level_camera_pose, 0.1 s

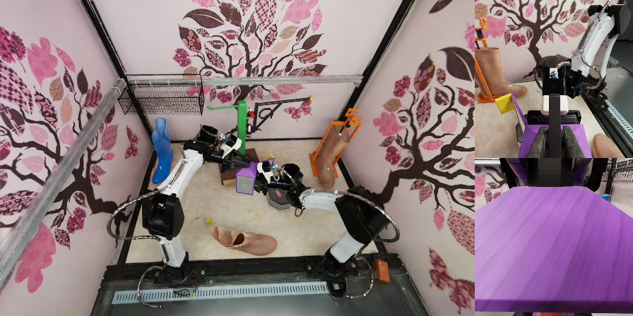R 42 679 445, -98 4 18, 18 1 98, 32. L 39 574 448, 97 14 -18, -18 -2 -98, 18. Camera 911, 0 77 64, 100 0 0
R511670361402504518518501598032 L510644362597514482482498402018

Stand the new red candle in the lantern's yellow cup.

R513670360401504516516501599034 L510644362597514482482498402000
